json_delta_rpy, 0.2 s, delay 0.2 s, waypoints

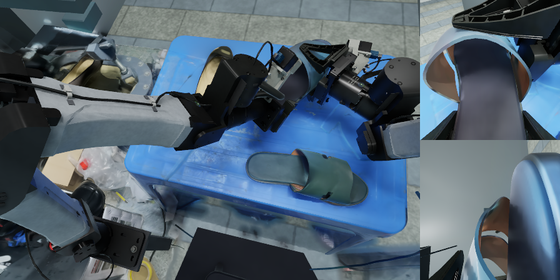R 450 -43 262, 54 84 -3, -2 -2 -100, 68. L 373 -11 236, 66 -52 -54, -61 -79 0, 72. Camera 59 -2 708, 35 22 -91, 25 -96 -13

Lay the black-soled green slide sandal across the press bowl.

{"right": {"rotation": {"roll": -0.1, "pitch": 0.6, "yaw": 0.3}, "grip": 0.30}, "left": {"position": {"x": -0.4, "y": -0.3, "z": -0.1}, "rotation": {"roll": 0.0, "pitch": 0.1, "yaw": 0.0}, "grip": 0.34}}
